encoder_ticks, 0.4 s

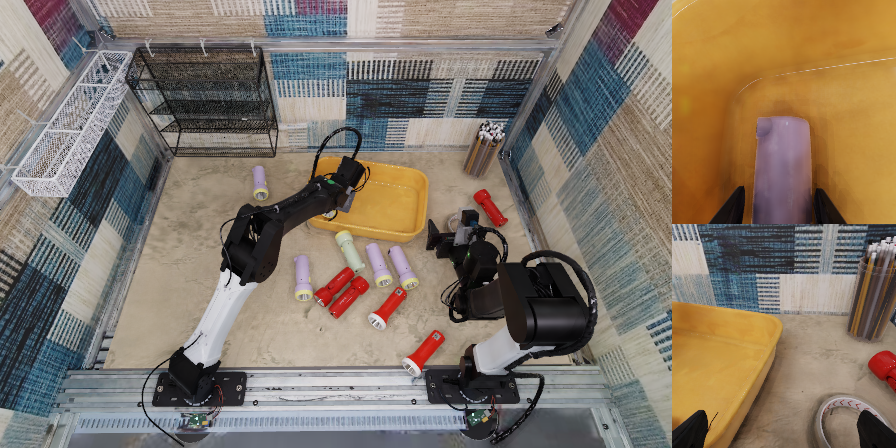R joints 0 89 12 70 -5 1, 370 -295 118, 99 8 -14, 7 -100 -3, 93. L joints -37 144 121 -33 -28 -9, 533 5 34, 66 8 -75, -22 -93 -29, 44. Camera -158 -4 892, 56 0 -83, -1 -100 -1
2045,3057,2182,2845,1987,2059,93,1630,3688,3424,1671,1734,1941,44

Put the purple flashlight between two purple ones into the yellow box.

2045,3057,2182,2845,1987,2059,93,1623,3659,3473,1618,1715,1938,43
